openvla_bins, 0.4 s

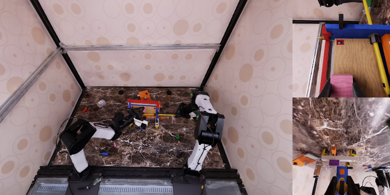R 216 125 886, -57 48 67, -8 78 -63, 15. L -23 85 847, 76 -51 40, 2 64 76, 30. Camera 885, -1 -64 -77

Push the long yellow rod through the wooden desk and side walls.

127 129 128 128 128 128 34 129 129 127 128 128 128 0
